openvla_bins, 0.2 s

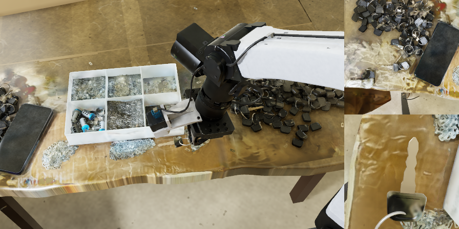R 47 43 733, -22 59 78, -30 -80 52, 23. L -423 -43 502, -8 13 99, 98 -18 10, 95. Camera 706, 0 -56 -83

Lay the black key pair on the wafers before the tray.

126 139 132 128 128 128 0 128 128 128 128 128 128 255
